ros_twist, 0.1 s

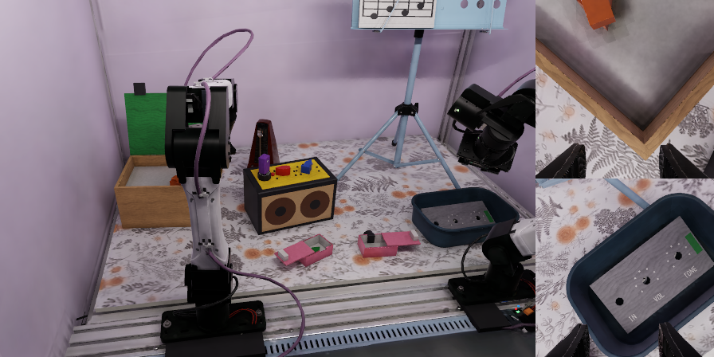R 166 -292 234, 61 -26 -75, -54 -83 -15, 33. L 331 306 166, 30 28 -91, 57 -82 -7, 36. Camera -568 289 688, 84 -13 -52, -15 -99 1

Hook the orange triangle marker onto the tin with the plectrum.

right_twist: {linear: {x: 0.000, y: 0.000, z: 0.000}, angular: {x: 0.00, y: 0.00, z: 0.00}}
right_gripper: {position: 0.034}
left_twist: {linear: {x: 0.039, y: 0.045, z: -0.009}, angular: {x: 0.01, y: -0.08, z: 0.31}}
left_gripper: {position: 0.037}
